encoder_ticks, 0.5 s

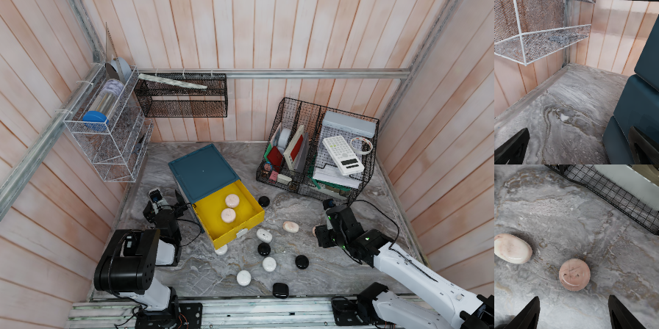R joints 28 57 32 -32 12 15, 239 -216 83, 56 8 -82, 17 -98 3, 66. L joints 0 91 13 69 -23 -9, 363 370 110, 91 38 -15, 40 -92 7, 97. Camera -111 66 888, 63 -1 -78, -2 -100 0
2370,2692,2415,1681,2187,2214,66,2043,3084,2196,2834,1791,1950,97

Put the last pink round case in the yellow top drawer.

2341,2650,2364,1705,2158,2189,67,2043,3084,2196,2834,1791,1950,97
